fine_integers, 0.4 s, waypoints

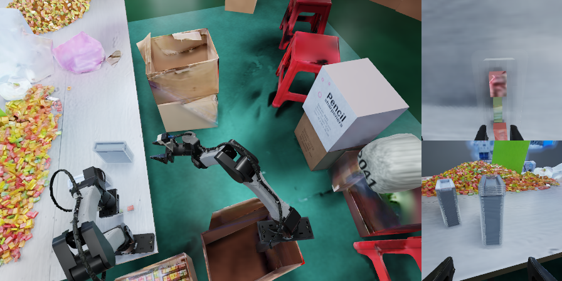R 368 207 99, 9 100 -3, 100 -9 -2, 70. L 137 362 47, -1 0 -100, 99 13 -1, 22. Camera -146 -20 990, 52 -3 -86, -9 -100 -2
36815,20745,9888,-13057,-11662,-12458,6982,13658,36229,4689,-20648,-23611,158,2201

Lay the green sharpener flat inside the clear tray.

36809,20744,9867,-13058,-11663,-12452,7040,13675,36233,2839,-20655,-23726,157,2180
